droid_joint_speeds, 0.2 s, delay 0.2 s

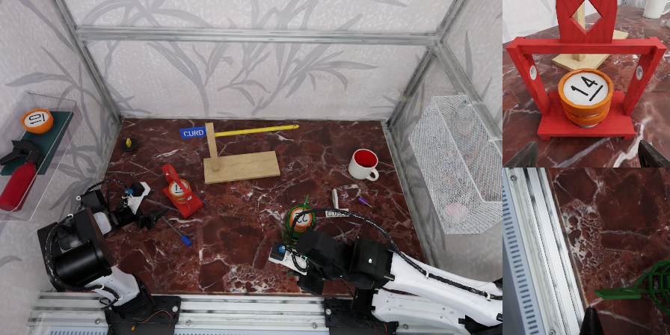R joints 69 49 46 -57 -4 -5, 69 -100 164, 13 49 -86, 96 -28 -1, 0. L joints 32 90 30 -1 67 58, 306 310 86, 64 -69 -35, -73 -68 0, 82. Camera -146 6 945, 57 0 -82, 2 -100 1

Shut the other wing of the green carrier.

[0.24, 0.09, -0.34, 0.35, 0.17, 0.27, 1.00, 0.00, 0.00, 0.00, 0.00, 0.00, 0.00, 0.13]
